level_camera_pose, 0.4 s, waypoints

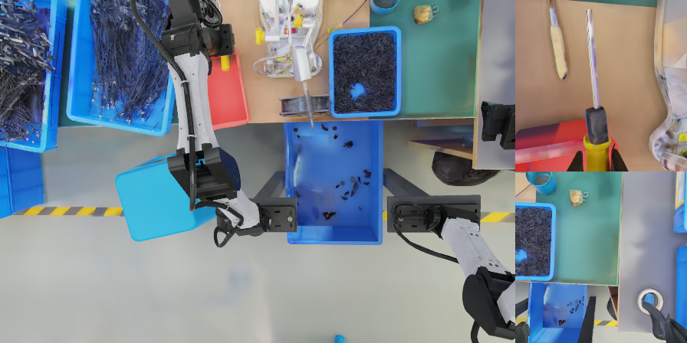R 330 709 27, -3 88 47, 100 -1 7, 92. L -231 926 193, 9 97 23, 99 -10 5, 17. Camera 1032, -15 98 -13, 99 16 0
R582677257497588547600499507092 L442732298509597523599490505017

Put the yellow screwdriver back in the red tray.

L436732272506598519598498480000
